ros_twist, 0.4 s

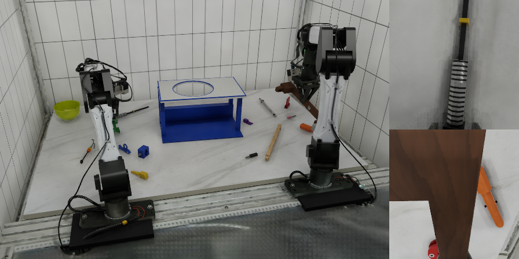R 308 -400 147, 0 0 -100, 14 -99 0, 12. L 591 299 35, 36 -32 -88, -81 -56 -13, 24. Camera -759 259 685, 85 -19 -49, -22 -98 0

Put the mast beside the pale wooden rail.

right_twist: {linear: {x: 0.000, y: 0.000, z: 0.000}, angular: {x: 0.00, y: 0.00, z: 0.00}}
right_gripper: {position: 0.000}
left_twist: {linear: {x: 0.001, y: -0.001, z: -0.004}, angular: {x: 0.00, y: 0.00, z: 0.00}}
left_gripper: {position: 0.024}
